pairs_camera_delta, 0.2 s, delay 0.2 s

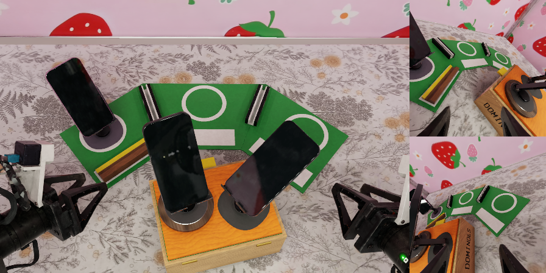R 226 85 633, -38 -56 74, 86 8 50, 61. L -190 80 684, 65 -41 63, 74 19 -64, 61. Camera 759, 0 -53 -85

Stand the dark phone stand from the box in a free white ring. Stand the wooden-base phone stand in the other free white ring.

R: position x=-47 y=+20 z=-31 rotation rx=-2.8 ry=-19.3 rz=+2.2 grip=-1 | L: position x=+40 y=+6 z=-49 rotation rx=+4.1 ry=+17.4 rz=+6.2 grip=-1
